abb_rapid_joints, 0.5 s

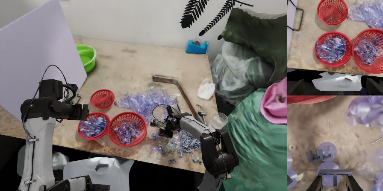R joints 21 107 69 -36 -22 -56, 338 -82 42, 9 43 -90, 99 -17 2, 35. L joints 14 76 99 -84 7 11, 273 326 317, 50 0 -87, 1 -100 1, 92. Camera -68 3 879, 64 4 -77, 8 -100 1
T_ROB_R: MoveAbsJ [21.4,107.4,68.7,-36.3,-21.5,-56.3], vmax, fine, tool0;
T_ROB_R: g_MoveTo 35.5;
T_ROB_L: MoveAbsJ [13.9,76.1,99.0,-83.9,6.9,10.9], vmax, fine, tool0;
T_ROB_L: g_MoveTo 92.2;

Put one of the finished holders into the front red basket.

T_ROB_R: MoveAbsJ [27.8,105.8,87.3,-54.3,-20.0,-57.2], vmax, fine, tool0;
T_ROB_R: g_MoveTo 30.4;
